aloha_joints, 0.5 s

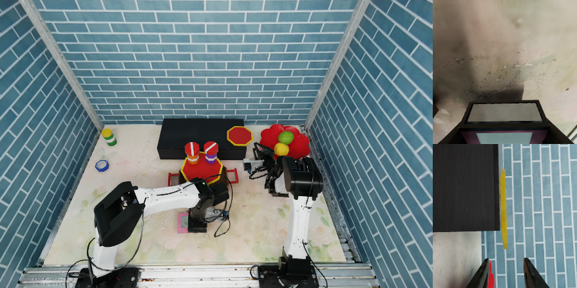R joints -4 132 51 82 -32 -88, 517 -255 95, 89 46 0, 1 -2 100, 36. L joints -60 116 83 -63 -4 29, 185 13 44, 0 13 -99, -100 -2 0, 70. Camera -120 -52 890, 64 -2 -77, -1 -100 1
[-1.039, 2.022, 1.447, -1.101, -0.072, 0.505, 0.76, -0.065, 2.307, 0.896, 1.428, -0.554, -1.544, 0.39]

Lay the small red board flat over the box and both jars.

[-1.049, 1.855, 1.387, -1.031, -0.119, 0.340, 0.62, -0.065, 2.307, 0.896, 1.428, -0.554, -1.544, 0.39]
